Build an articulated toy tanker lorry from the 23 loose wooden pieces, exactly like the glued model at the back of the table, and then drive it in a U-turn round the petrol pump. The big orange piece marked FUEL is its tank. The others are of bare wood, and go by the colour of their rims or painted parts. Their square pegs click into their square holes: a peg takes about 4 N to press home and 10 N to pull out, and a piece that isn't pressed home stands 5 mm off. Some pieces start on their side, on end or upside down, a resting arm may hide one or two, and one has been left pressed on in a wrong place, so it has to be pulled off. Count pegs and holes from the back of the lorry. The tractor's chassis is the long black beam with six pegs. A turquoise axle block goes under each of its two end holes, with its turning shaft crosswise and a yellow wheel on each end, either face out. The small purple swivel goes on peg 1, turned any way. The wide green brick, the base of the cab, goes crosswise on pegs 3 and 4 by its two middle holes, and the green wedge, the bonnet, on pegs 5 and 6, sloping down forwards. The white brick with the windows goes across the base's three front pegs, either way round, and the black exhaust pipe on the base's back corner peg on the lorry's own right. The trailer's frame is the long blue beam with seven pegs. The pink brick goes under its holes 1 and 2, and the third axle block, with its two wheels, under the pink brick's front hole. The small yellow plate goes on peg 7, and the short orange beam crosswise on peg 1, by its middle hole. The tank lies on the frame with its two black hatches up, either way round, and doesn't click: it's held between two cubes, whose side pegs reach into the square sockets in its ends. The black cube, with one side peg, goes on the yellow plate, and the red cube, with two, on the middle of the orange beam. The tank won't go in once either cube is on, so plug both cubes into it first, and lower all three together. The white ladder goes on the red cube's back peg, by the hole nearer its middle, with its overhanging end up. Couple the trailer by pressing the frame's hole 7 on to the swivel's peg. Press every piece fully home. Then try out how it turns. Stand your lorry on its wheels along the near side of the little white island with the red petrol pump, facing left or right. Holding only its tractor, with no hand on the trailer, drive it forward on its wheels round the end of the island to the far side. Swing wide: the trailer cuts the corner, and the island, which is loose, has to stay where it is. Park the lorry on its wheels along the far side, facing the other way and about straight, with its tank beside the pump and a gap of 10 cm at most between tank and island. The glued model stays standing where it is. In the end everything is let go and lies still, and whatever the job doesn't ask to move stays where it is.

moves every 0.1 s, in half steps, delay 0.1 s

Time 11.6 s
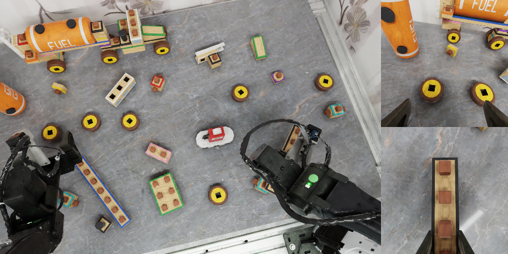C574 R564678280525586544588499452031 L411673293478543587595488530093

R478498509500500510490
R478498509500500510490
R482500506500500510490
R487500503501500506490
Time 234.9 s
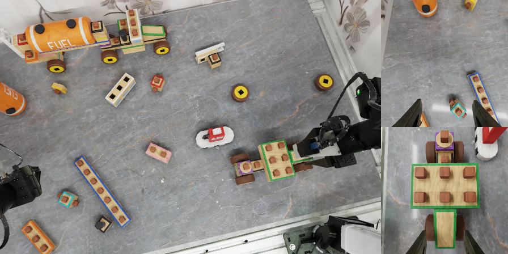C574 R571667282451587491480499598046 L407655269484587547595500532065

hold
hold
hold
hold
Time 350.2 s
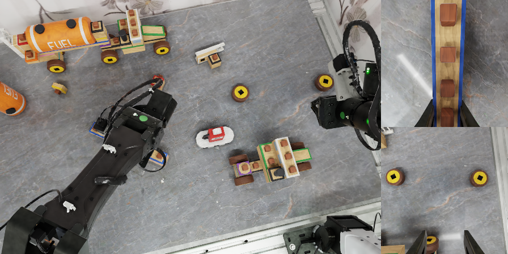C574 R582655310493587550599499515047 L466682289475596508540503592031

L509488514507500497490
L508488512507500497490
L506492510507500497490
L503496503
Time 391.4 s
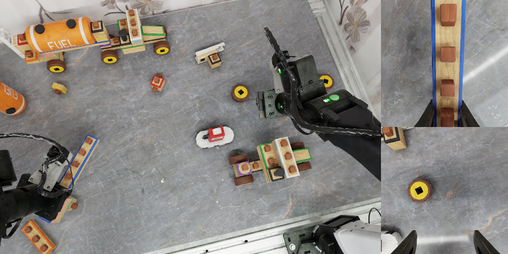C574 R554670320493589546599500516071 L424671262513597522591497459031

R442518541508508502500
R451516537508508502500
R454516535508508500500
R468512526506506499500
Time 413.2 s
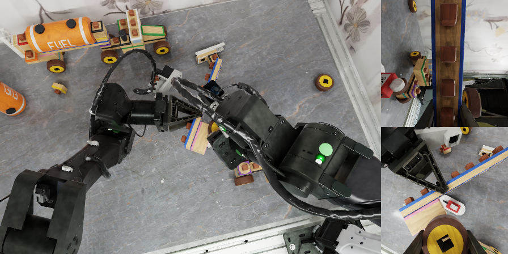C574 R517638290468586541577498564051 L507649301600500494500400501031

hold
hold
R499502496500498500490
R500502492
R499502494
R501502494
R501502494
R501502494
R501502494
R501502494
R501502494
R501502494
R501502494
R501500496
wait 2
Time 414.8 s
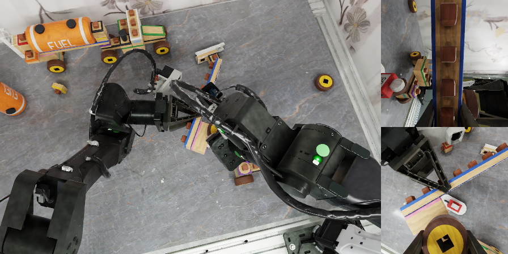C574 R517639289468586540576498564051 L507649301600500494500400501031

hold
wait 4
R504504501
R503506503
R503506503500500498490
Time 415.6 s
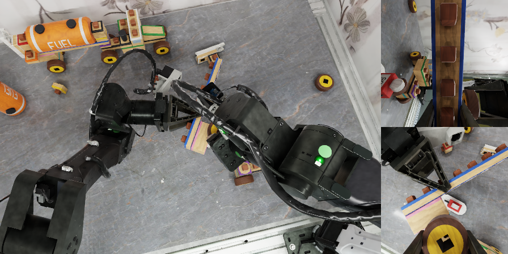C574 R517639289468586540576499564051 L507649301600500494500400501031

R501504504
R501502504500500498490
R501504504
R501506504
R501508504499500496490
R501512504
R501514504
R501514504
R501512504
R501508504
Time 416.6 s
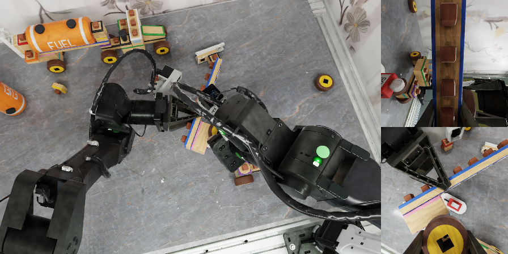C574 R518640289468586540576498564051 L507649301600500494500400501031

R501510504
R501508504
R501508504
R501508504
R501508504
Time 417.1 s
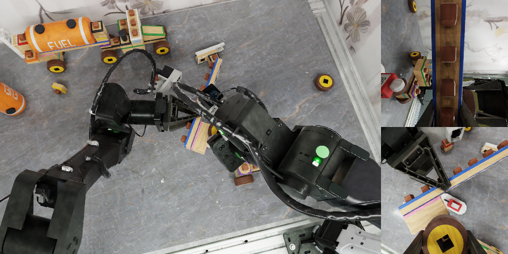C574 R517640289468586540577498564051 L507649301600500494500400501031

R503508503
R502506500
hold
hold
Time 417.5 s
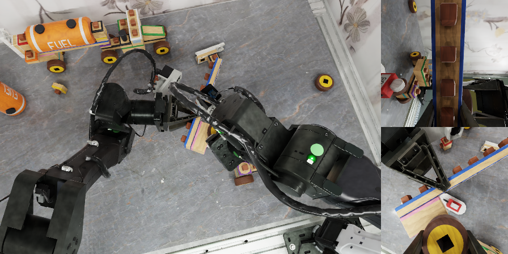C574 R517641290470587540577497564051 L507649301600500494500400501031

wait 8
R506512493495500495490 L500490500502500498490
R512524490493500492490 L500478500507500497490
R517536487490500490490 L500470500509500498490
R522546484489500485490 L500460500513500497490
R523552480487500483490 L500454500513500495490
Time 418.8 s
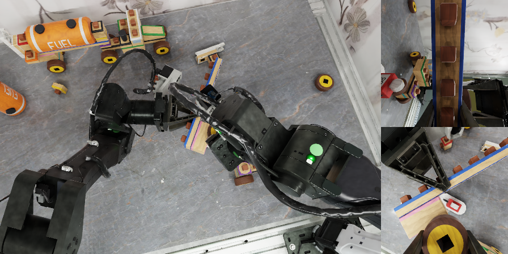C574 R517642290470587540576497564051 L507648301600500494500400501031

R527556477485500483490 L500448502515500495490
R527554479485500483490 L500448502515500495490
R527554479486500481490 L500450500517500496490
R522538484487500483490 L502460500513500497490
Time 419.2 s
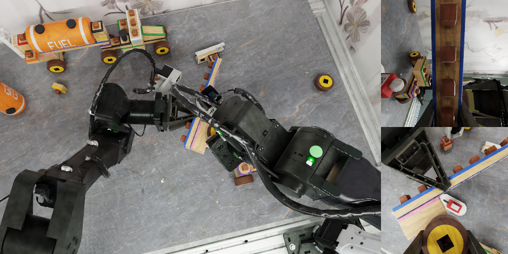C574 R517642290469586540576498564051 L507648301600500494500400501031

R517528487490500488490 L502470500511500496490
R514520491492500490490 L502476500507500497490
R510514492494500490490 L502482500507500497490
R512514492494500490490 L502482500
R510510492494500490490 L502486500504500499490
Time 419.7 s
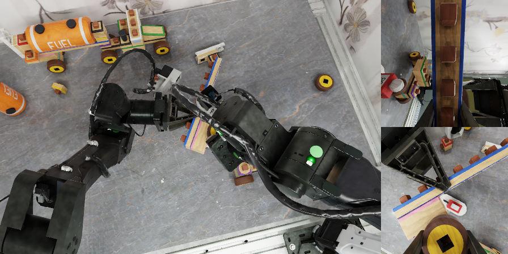C574 R517642290469586540576498564051 L507648301600500494500400500031

R507506495495500493490 L502492500
R505502497497500495490 L502498500500500500490
R504496499 L502502498
R502492500498500498490 L502506498498502500490
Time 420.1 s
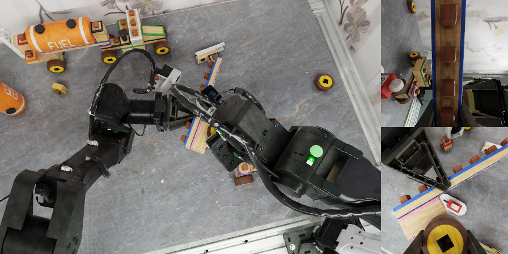C574 R517642290469586540576498564051 L507648301600500494500400500031

R502492500 L502506500
R502492500 L502506500
R500496500 L502508500
R500496498 L502510500
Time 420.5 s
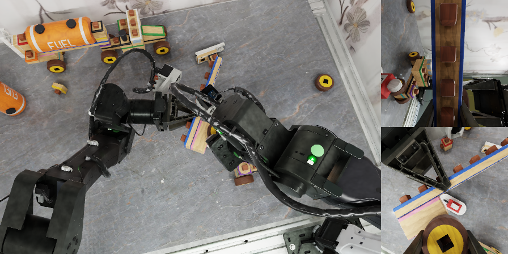C574 R517641290469586540576497564051 L507647301600500494500400500031

L502510500
L502510500
L500510498
L500510500
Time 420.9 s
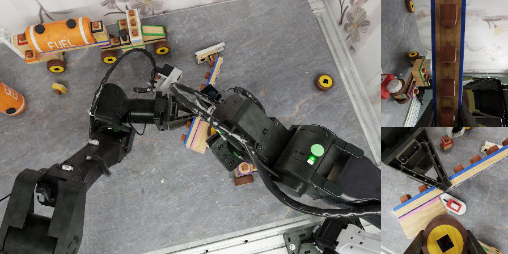C574 R517641289470587540576497565051 L507647301600499493499400500031

L500510500
R500496502 L498508500
R500496502 L498508500
R498496502 L498506502
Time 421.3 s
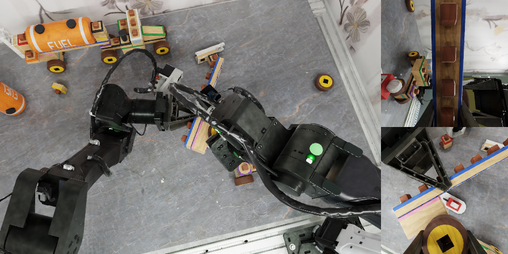C574 R518641289470587539576497565051 L507648301600499493499400500031

R498496502 L498508502
R498496502 L498506502
R500496502 L498506502
R498496502 L498506502
R498496502 L498506500
R498496502 L498506500
R500496502 L498506500
R500496502 L498506500
R500496502502500502515 L498506500
R498496502502500502515 L498506500
R498496502502500502514 L498506500
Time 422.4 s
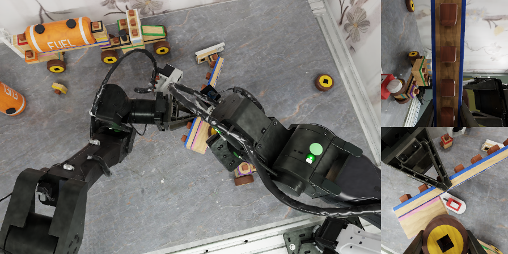C574 R518641289470587539576497565058 L507648301600500493500400500031

L500496500
L502482498
L502480498506500499490
R503492497 L502480498506500499490
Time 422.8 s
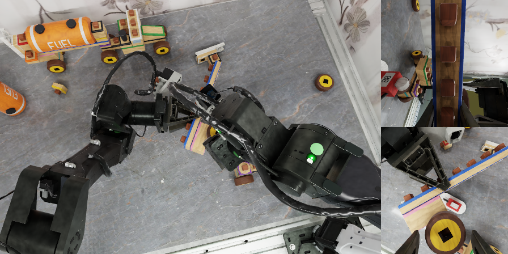C574 R517641289470587539576497565065 L507651301600500494501400504031

R506486493 L502480498506500499490
R509478488 L502478498506500499490
R514470485 L502478498506500499490
R516470483 L502480498
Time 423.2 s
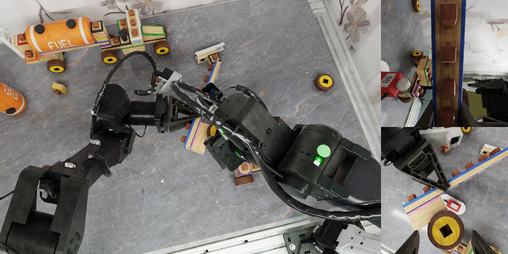C574 R518638289468586540576498565065 L507651301600501494501400503031

R518474481 L502484498
R516488483495502493500 L502492498
R514502485495502493500
R511510488495502493500
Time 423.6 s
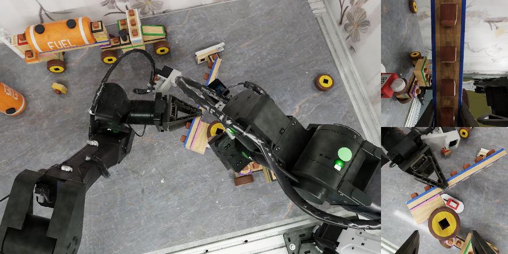C574 R519633288467585541576498565065 L507649301600500494500400501031

R508510490497502493500
R506510491497502495500
R506508491
R506508493
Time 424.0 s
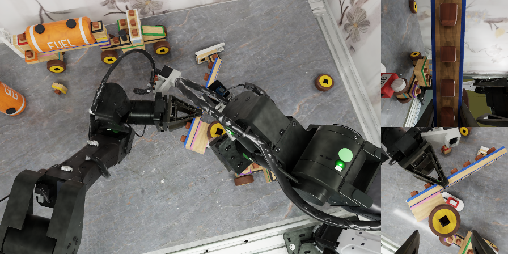C574 R519633288468586540576498565065 L507649301600501494501400501031

R505506495
R504506499
R504504501
R502504500
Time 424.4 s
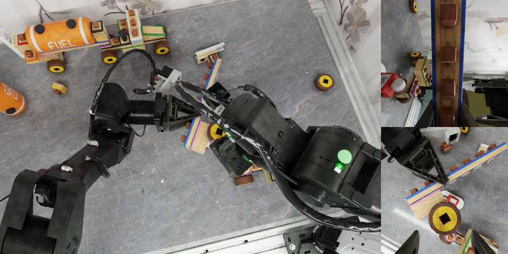C574 R520633287469586540577497564065 L507649301600501494501400501031

R502504500
hold
R502504500
hold
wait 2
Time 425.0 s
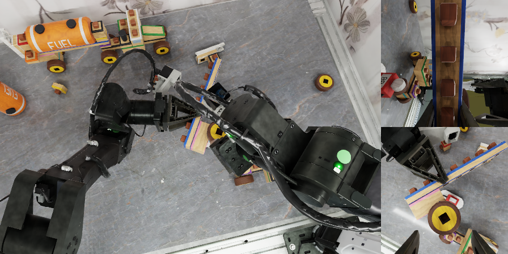C574 R520634287470587540577497564065 L507649301600500494501400501031

hold
R507486497
R515474495
R537464508500504500500
R557454522500506500500
R572460538500506500506
R576472539498504500506
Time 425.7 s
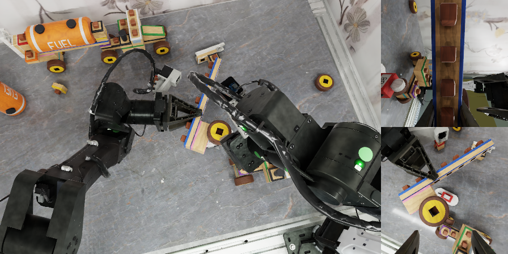C574 R526630289472587541579497561066 L507649301600500494501400501031

R566484535
R560492533496498499500
R558496535498496502500
R559498537498498502500
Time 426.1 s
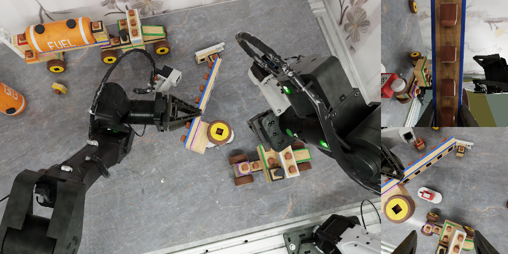C574 R540628297477588543584496554071 L507649301600500494501400501031

R561504540498498502500
R561512540498498502500
R559518539498498502500
R556526543498498502500
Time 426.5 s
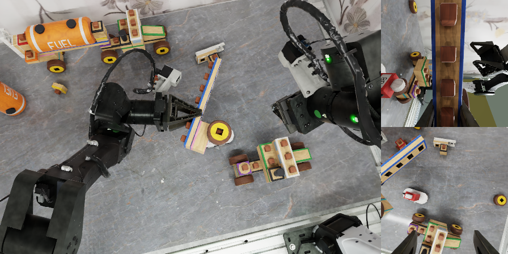C574 R553629304480588543587496549071 L507649301600500494501400501031

R553526546499498504500
R552528552499498504500
R550536554499500504500
R549542556499500504500
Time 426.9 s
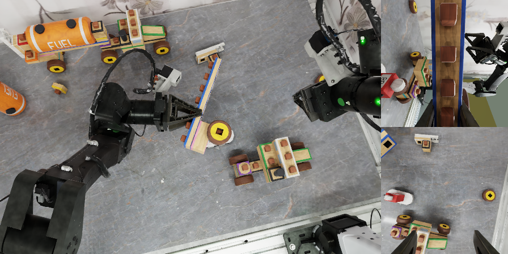C574 R566632310483588544590496543071 L507649301600500494501400501031

R549544556499500506500
R551544558501500506500
R549546558503502507500
R547550555503502507500
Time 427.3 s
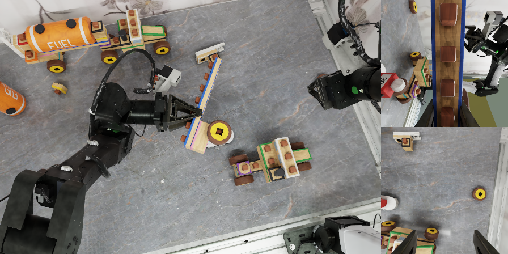C574 R577639316486589543593497537071 L507649301600500494501400501031

R547552555505502505500
R547554557505502505500
R547558555505502505500
R546562555505502505500
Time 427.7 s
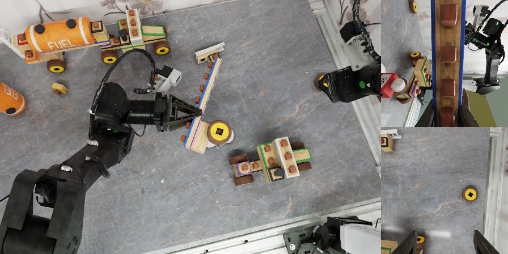C574 R587647322489589544595497531071 L507649301600500494501400501031

R546566555507502506500
R544568552507502506500
R540570552507502506500
R536574551507502506500
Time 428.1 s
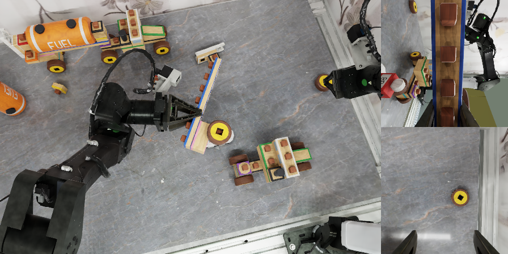C574 R596657328491589545597497525071 L507649301600500494501400501031

R529568547507500506500
R524568542507500506500
R518562539509498506500
R513558534509498506500
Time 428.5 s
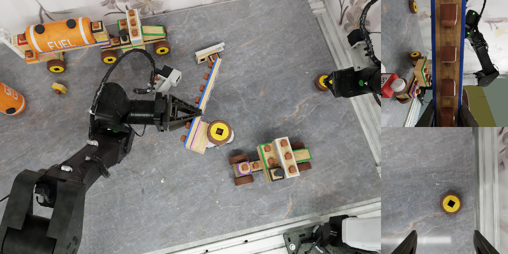C574 R602668332492588546598498521071 L507649301600500494501400501031

R506540528507496506500
R503534525505496503500
R499530522505496503500
R498536518503496505500
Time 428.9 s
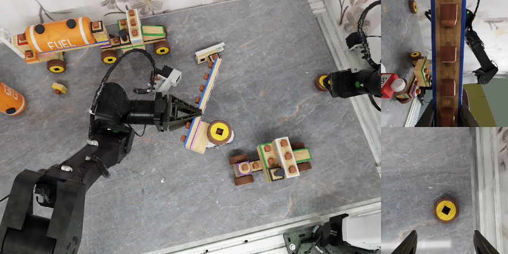C574 R604673335493587548598497520071 L507649301600500494501400501031

R497542514501496506500
R497536512501496506500
R497532512501496506500
R495530513501496504500
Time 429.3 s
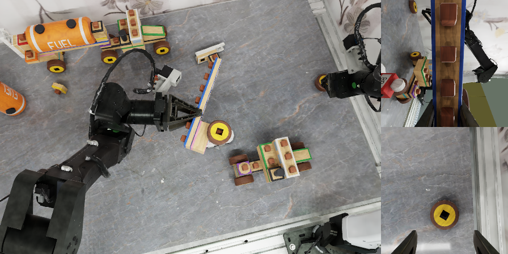C574 R604677336493587549598497520071 L507649301600500494501400501031

R493532513501496506500
R492534510499496506500
R494528509499496506500
R492524507499496506500
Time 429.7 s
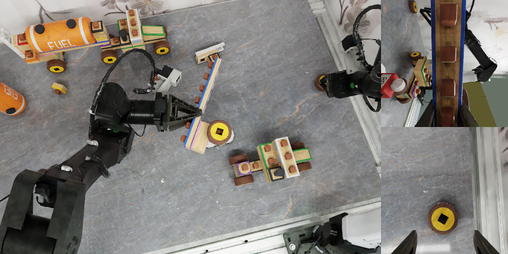C574 R605679337493587550598496520071 L507649301600500494501400501031

R493518505499498506500
R493518505499498506500
R493518503499498506500
R493520503499496506500
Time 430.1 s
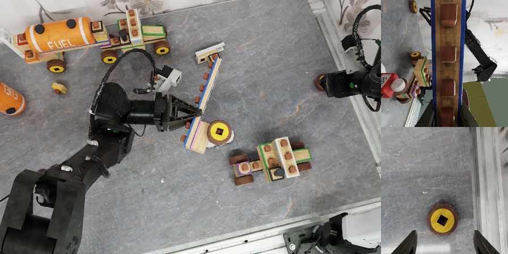C574 R605679337493586550598496520071 L507649301600500494501400501031

R494518501499496506500
R494512501
R496502501
hold
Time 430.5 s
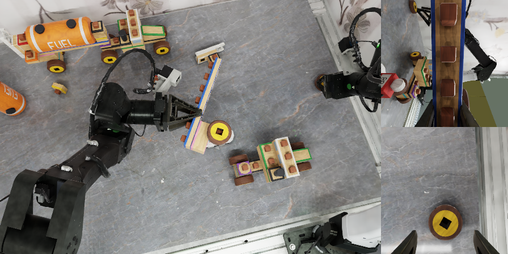C574 R604682337490587549598499521071 L507649301600500494501400501031

hold
hold
hold
R501512504
R500522508
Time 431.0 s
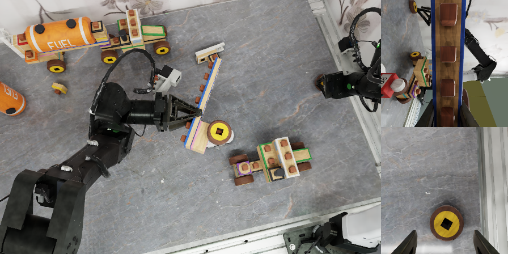C574 R603682337490586549598500521071 L507649301600500494501400501031

R500526508
R499528506
R499522506
R498520508
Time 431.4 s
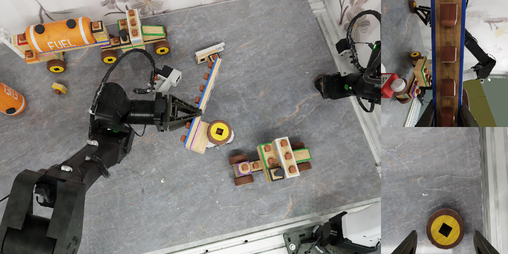C574 R604685338490587549598500521071 L507649301600500494501400501031

R499518506
R499520506
R497520503
R499518504
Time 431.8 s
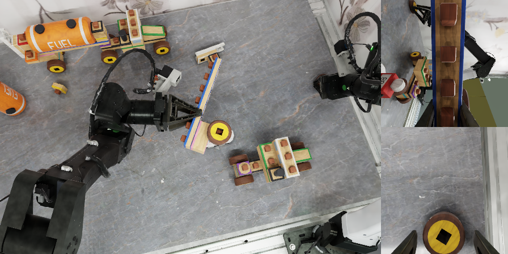C574 R604688339490586549598499521071 L507649301600500494501400501031

R500512502
R500508500
R498504500
R498504500
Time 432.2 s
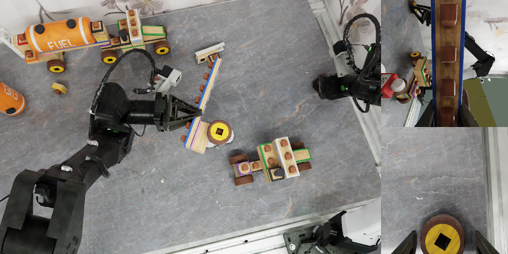C574 R604689340490586550598499521071 L507649301600500494501400501031

R498504498
R498504498
R498504498
R498504498
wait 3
R500502502498500498460
R500500502500500500460
R500500502500500500460
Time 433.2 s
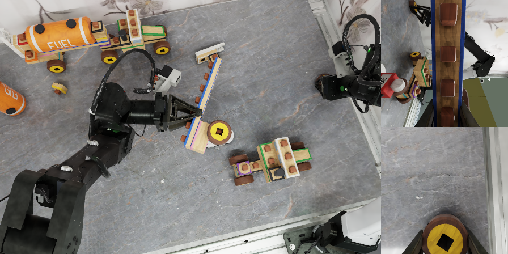C574 R604690339490586549598499521052 L507649301600500494500400501031

R500498502500500500460
R500498502500500500460
R500498502500500500460
hold
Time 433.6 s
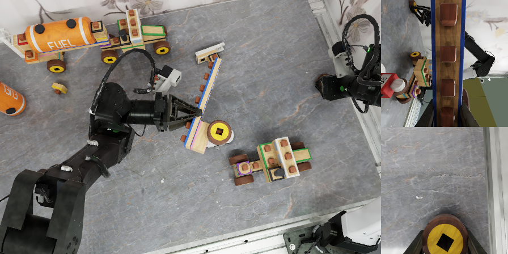C574 R604690339490587549598499521051 L507649301600500494500400501031

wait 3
L498498498504498499490
L499494496511496498490
L500488492521492498490
L499486487529488498490
L496484481539484500490
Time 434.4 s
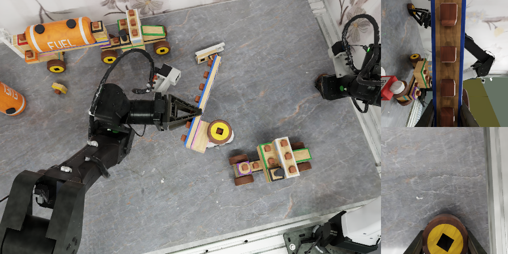C574 R604690340490587549598499521051 L506648301600500496500400496031

L498484479547482500490
L499488477551480503490
L500494480553478503490
L498498481552476505490
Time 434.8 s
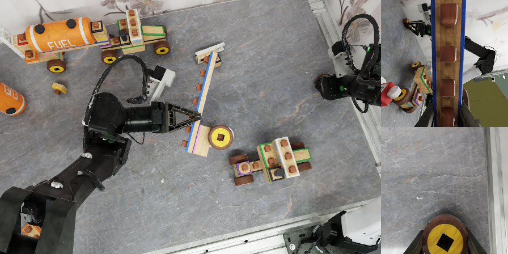C574 R604690340490587549598499521051 L506644298600500505501403474031

L497500483554476505490
L497500483556476508490
L497498483558476508490
L497496483557476510490
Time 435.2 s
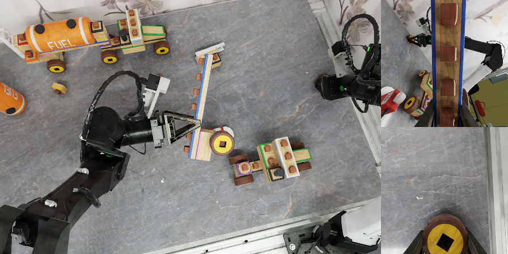C574 R604690340490587549598499521051 L505643295599500515508412453031

L497496485557476512490
L497498485559476513490
L495500485558476515490
L495502485556476516490
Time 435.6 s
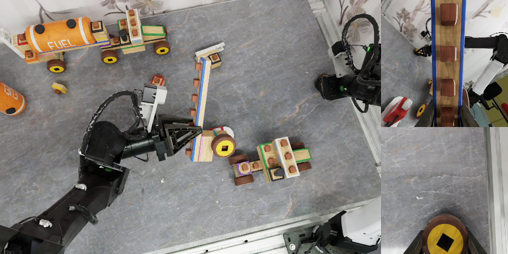C574 R604690340490587549598499521051 L505642292597500526518427434031

L495500485555476518490
L495498487557476518490
L495498487557476520490
L493502486555476522490
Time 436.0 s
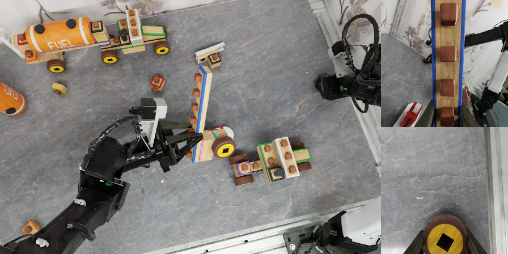C574 R604690340490587549598499521051 L505641290593500536531447421031

L493502486554476524490
L493500486554476526490
L493502486554476526490
L491502486551476527490
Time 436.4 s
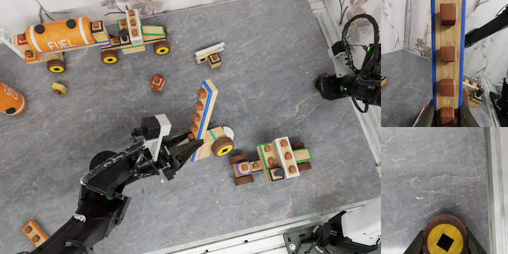C574 R604690340490587549598499521051 L505641287589500545543472414031

L490506488551474529490
R500482500 L488504487551474529490
R500466500 L488504487551474531490
R482446488500492500490 L488504487549474531490
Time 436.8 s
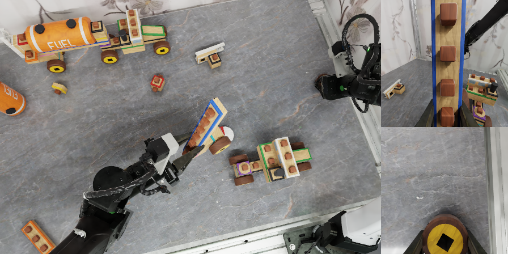C574 R604690340490587548598499521051 L505641285584501554554498416031

R468434479502484498490 L488502489545476530490
R462436477504482499490 L489502494536480524490
R458446479504480499490 L489502496528484520490
R456464474502480500490 L489504496523486517490
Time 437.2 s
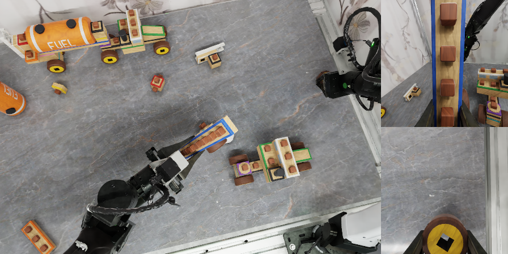C574 R601682338489587549597499525051 L504641283579501562560521423031

R459476471500480500490 L491504492519490514490
R461478471500480500490 L492504490516492512490
R467482472500482502490 L494506490514494511490
R471486473500484502490 L494504490510494508490
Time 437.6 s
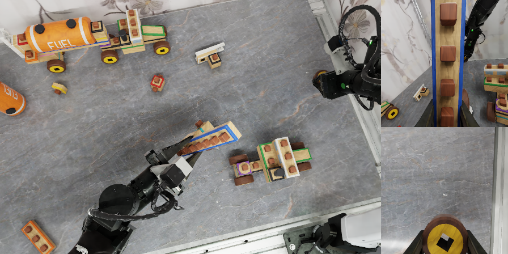C574 R596678337486587548595498532051 L504640283576500566562531428031

R472488476500486502490 L496504491511496506490
R472488476500486502490 L496506491509496506490
R472486478502486502490 L496508491509496506490
R474488478502488502490 L496506491507496506490
